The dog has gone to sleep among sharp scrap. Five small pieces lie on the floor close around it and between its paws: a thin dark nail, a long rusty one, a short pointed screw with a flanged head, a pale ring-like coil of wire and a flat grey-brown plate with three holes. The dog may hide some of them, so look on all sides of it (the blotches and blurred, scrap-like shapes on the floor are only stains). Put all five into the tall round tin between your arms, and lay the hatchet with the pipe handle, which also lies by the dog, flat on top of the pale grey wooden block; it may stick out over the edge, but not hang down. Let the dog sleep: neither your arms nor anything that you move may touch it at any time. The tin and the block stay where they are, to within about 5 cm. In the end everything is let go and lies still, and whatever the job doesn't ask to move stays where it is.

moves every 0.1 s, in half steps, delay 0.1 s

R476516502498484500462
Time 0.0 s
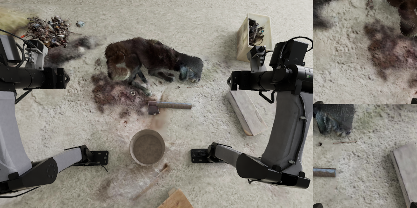C570 R590633321501588547600499500092 L412629319497586551600502503092

R452530503496470500462
R432548504494458500480
R423548507496450500500
R441528508500460500500
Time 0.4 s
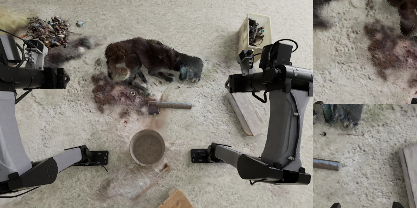C570 R584640320495591540599500513055 L412629319497586551600502503092

R443526510500462500500
R439534514498460500500
R443540512496462500500
R439546510494460500500
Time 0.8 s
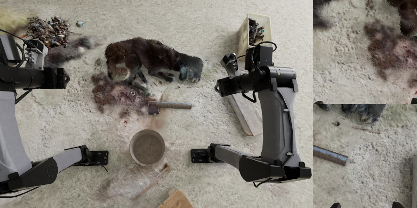C570 R576646320489593535595499531055 L412629319497586551600502503092

R433550512494458498500
R441540508496464500500
R439542508494462498500
R439546508494458496500
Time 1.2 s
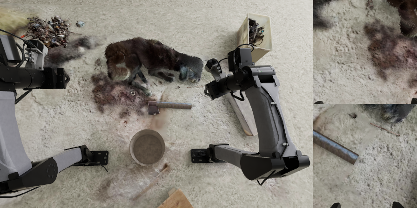C570 R568653321485595528588500548055 L412629319497586551600502503092

R445538507496464496500
R445546507494462494500
R443550506495460492500
R453542507496466494500
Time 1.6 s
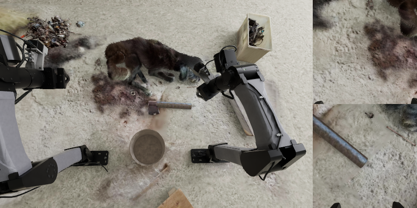C570 R559659321483596521578500563055 L412629319497586551600502503092

R452550505495464490500
R449550507497460488500
R456542505499466490500
R454548503497464488500
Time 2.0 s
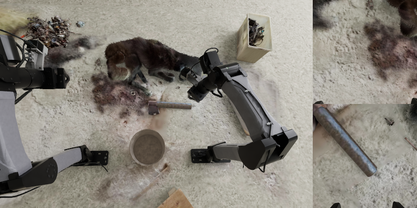C570 R551667321483597514565501576055 L412629319497586551600502503092

R452550503497462488500
R458542503497466488500
R452546505497462488500
R447546509499460488500
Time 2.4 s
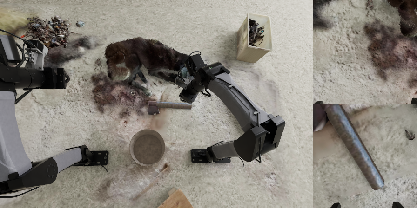C570 R543674321485599508551501586055 L412629319497586551600502503092

R457534507501466490500
R451536509503464490500
R451534511505462490500
R455530511503466490500
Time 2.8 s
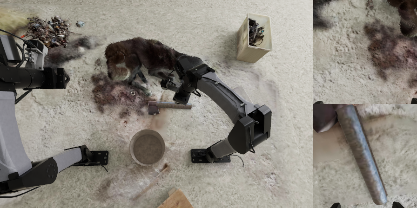C570 R536681320489599503536501593055 L412629319497586551600502503092

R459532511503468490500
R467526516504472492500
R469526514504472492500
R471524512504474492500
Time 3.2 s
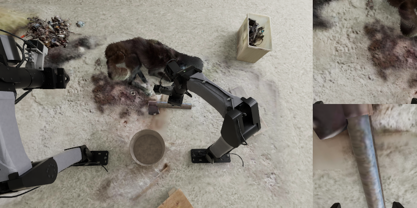C570 R531688320493600500522502598055 L412629319497586551600502503092

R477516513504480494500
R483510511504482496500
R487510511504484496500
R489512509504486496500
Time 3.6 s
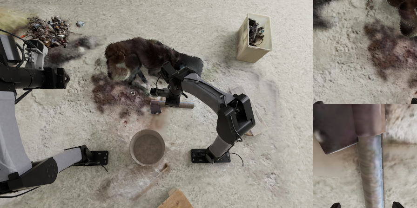C570 R528691321495600499514502599055 L412629319497586551600502503092

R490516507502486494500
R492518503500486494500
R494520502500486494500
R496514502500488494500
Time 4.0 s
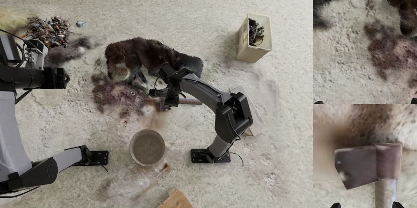C570 R527693321495600500509501600055 L412629319497586551600502503092

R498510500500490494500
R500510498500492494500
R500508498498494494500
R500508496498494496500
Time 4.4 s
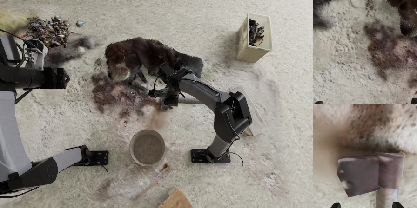C570 R527694322495600501507500600055 L412629319497586551600502503092

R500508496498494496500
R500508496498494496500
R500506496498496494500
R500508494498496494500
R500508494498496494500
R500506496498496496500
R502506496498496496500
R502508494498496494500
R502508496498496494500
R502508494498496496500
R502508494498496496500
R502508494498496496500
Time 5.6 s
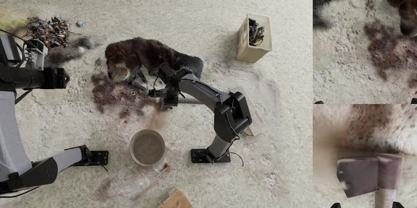C570 R527694322495600501507499600055 L412629319497586551600502503092

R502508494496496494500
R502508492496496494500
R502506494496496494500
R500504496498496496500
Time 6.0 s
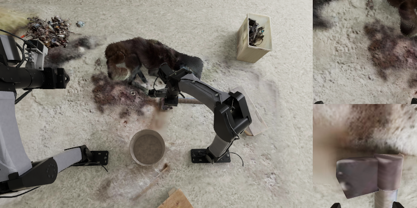C570 R527694322496600501506499600055 L412629319497586551600502503092

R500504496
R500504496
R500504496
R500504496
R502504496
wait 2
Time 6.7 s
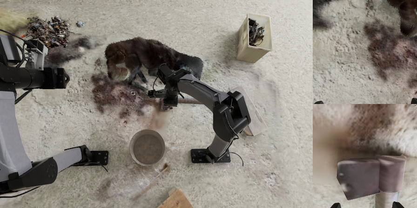C570 R526695322496600501505499600055 L412629319497586551600502503092

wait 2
R528496508
R553494519
R551494517
R563496518
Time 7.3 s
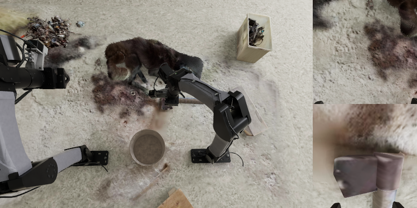C570 R529695324497600501504499600055 L412629319497586551600502503092

R562496510
R562496508
R556490509502500498500
R542486507
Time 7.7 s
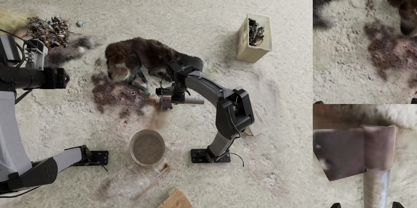C570 R537697327498600499504501600055 L412629319497586551600502503092

R534484506
R532484506
R532482508
R532482506
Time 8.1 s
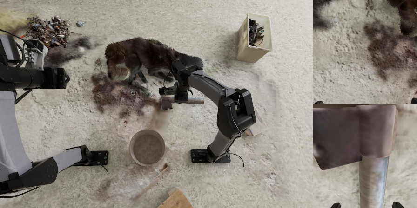C570 R541697328500600499503501600055 L412629319497586551600502503092

R530482508
R530482508
R524484505
R518484503
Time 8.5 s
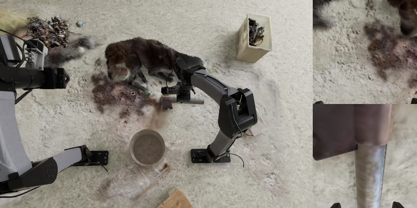C570 R544697328500600498503502600055 L412629319497586551600502503092

R514482503
R512482503504504502500
R512482503506504502500
R512480505506504502500
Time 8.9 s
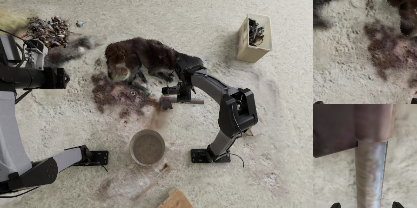C570 R545697328500600498502502600055 L412629319497586551600502503092

R512480503506504504500
R510480503504504504500
R510482503504504504500
R510482503506504502500
R510480503506504502500
R510480503504506504500
R510482503504506504500
R510482503504504504500
R510482503506504502500
R510480503506504502500
R510482503504506504500
R510480503504506504500
R510480503506506504500
R510480503506506502500
R510482503506506502500
R510480503504506504500
R510482503504506504500
R510482503504504504500
R510480503506506502500
R510482503504504502500
R509492509508510504500
R507504514510514505500
R509518515510514505500
R509528515508516502500
R511534513506514502500
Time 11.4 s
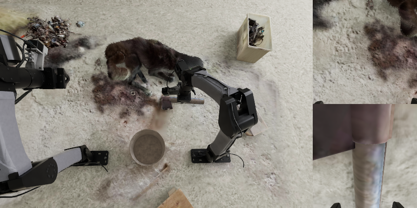C570 R545699329499600500503500600055 L412629319497586551600502503092

R511538509504512500500
R514544501498510500500
R516544493494510498500
R516534495494510498500
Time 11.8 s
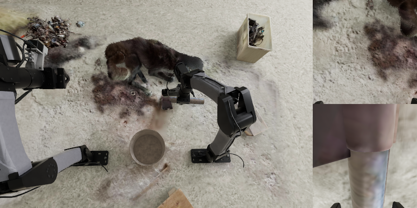C570 R545704329500600500504500600055 L412629319497586551600502503092

R514526495496510498500
R514522495496510500500
R516524493496510498500
R516526493494510498460
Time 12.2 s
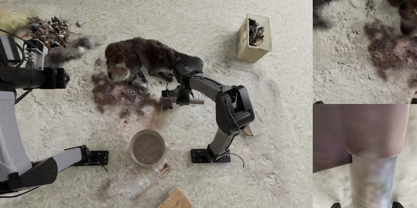C570 R545706328500600498504502600055 L412629319497586551600502503092

R517526491494510498460
R517524483490510497464
R516524473486510499475
R516524473486510499475
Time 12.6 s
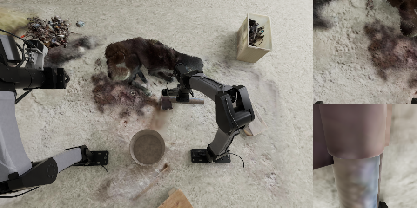C570 R545707331501600502505498600027 L412629319497586551600502503092

R516526473486510499475
R516526473486510499490
R516526473486510499490
R507508482492506499490
R498492494496502502490
R496478496498502502490
R498464498
R498448502500502504490
R496432504502502504490
R496418508504504504490
R491404517510504507490
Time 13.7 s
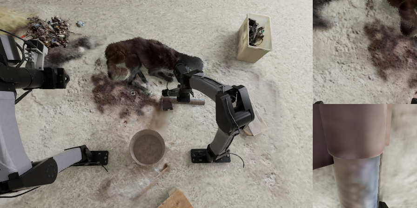C570 R546706329502600500505500600027 L412629319497586551600502503092

R486394525513504509490
R486388527517504511490
R489398521515502511490
R491410515515502509490
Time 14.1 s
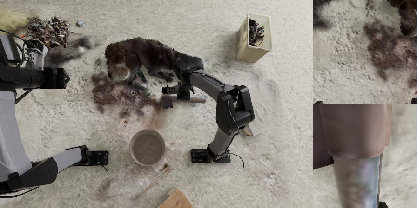C570 R546701331502600499505501600027 L412629319497586551600502503092

R493418512513504509490
R493420512515504509490
R491418515517504511490
R491420517517504511490
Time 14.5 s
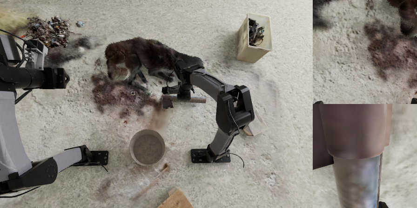C570 R546700330503600497505503600027 L412629319497586551600502503092

R491420517517504511490
R491420517517504511490
R491420517517504511490
R491420517517504511490
R491424517517502511490
R491438515515502509490
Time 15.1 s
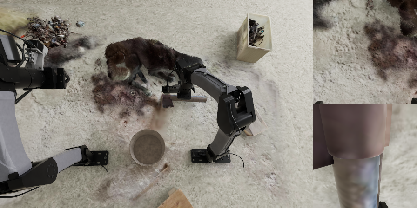C570 R546697331502600499505501600027 L412629319497586551600502503092

R493462510510502507490
R496482504506502504490
R496486502504502504490
R496486506506502504490
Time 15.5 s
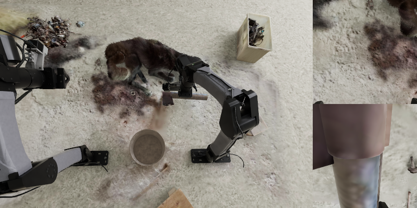C570 R545692332501600502505497600027 L412629319497586551600502503092

R496486508506502506490
R494486508506502506490
R494486508506502506490
R494486508506502506490
R494486508506502506490
R494486508506502506490
R494486508506502506490
R494458508506506506490 L500514524502502500460
R495430510506510506490 L503530548506502500460
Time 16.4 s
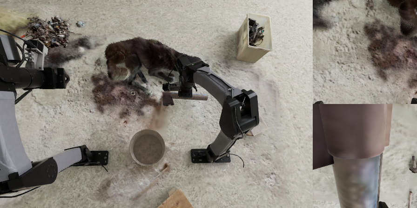C570 R545692331501600502505498600027 L412629319497586551600502503082

R514418505506520506490 L504546568508504499471
R534418500507530508490 L507552581510506499491
R565440490504536506490 L507544583514506499495
R589458484500538504490 L509536579516506499500
